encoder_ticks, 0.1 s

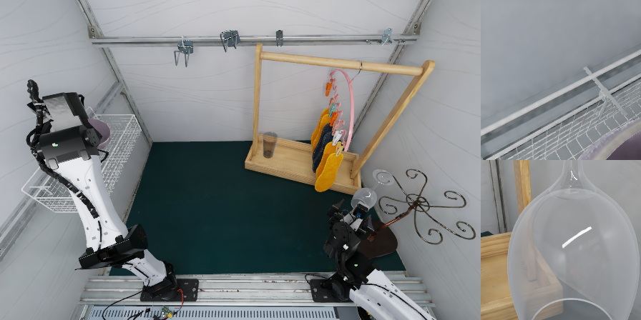R joints 32 25 9 8 72 8, 216 -357 197, 76 -65 -4, -65 -76 -2, 91. L joints 25 95 139 -77 -28 -21, 294 531 468, 48 74 -48, 86 -51 7, 16. Camera -130 40 866, 66 1 -75, 0 -100 -1
2415,2328,2146,2139,2871,2142,91,2327,3126,3625,1177,1725,1808,16

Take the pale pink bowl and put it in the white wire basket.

2412,2324,2127,2147,2886,2137,91,2355,3137,3628,1204,1702,1726,9
